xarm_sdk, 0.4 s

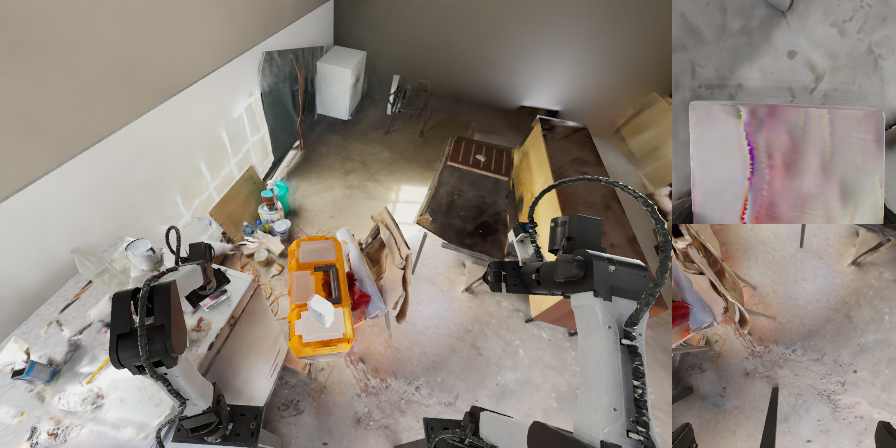R 278 -356 318, 48 -1 -88, 1 -100 1, 93. L 347 458 31, 24 30 -92, 77 -64 -1, 86. Camera -59 24 865, 66 3 -75, 5 -100 1
right.set_servo_cartesian([278.2, -356.2, 317.7, 179.3, -28.5, 0.7])
right.set_gripper_position(850)
left.set_servo_cartesian([347.2, 457.6, 31.3, -179.6, -22.9, 50.2])
left.set_gripper_position(782)

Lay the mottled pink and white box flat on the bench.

left.set_servo_cartesian([340.6, 456.4, 23.1, -179.5, -22.5, 51.3])
left.set_gripper_position(450)
